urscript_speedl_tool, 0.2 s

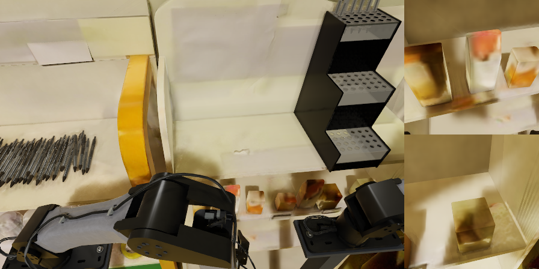R 568 684 400, 12 42 90, 99 0 -13, 92. L 48 673 305, 12 37 92, 99 0 -13, 91. Camera 540, -1 69 72, 100 1 0

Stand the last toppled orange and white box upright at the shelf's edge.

speedl(in_tool([0.000, 0.000, 0.000, 0.00, 0.00, 0.00]), a=5) # right
rq_move(0) # right
speedl(in_tool([0.000, 0.000, 0.000, 0.00, 0.00, 0.00]), a=5) # left
rq_move(0) # left
